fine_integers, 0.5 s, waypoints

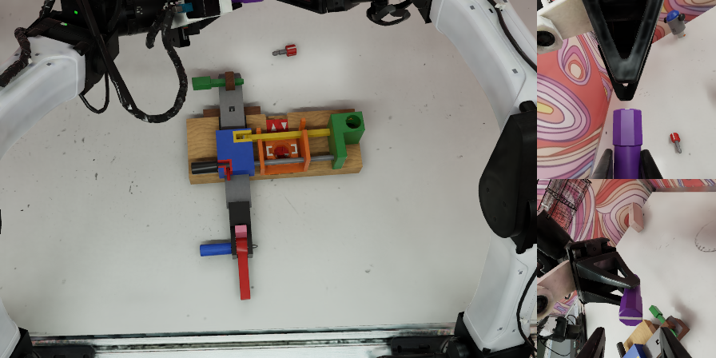R 457 -55 222, 12 92 -36, 60 -36 -72, 44. L 461 12 200, 32 -92 -24, -79 -12 -60, 20. Camera 0 0 854, 31 -5 -95, -3 -100 4
45693,-5515,22238,-19026,-5514,-5396,4418,46094,1172,20007,13025,-18173,16797,1958

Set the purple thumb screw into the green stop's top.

46003,-3226,21525,-19477,-5491,-5455,4300,46094,1172,20007,13097,-18201,16816,0
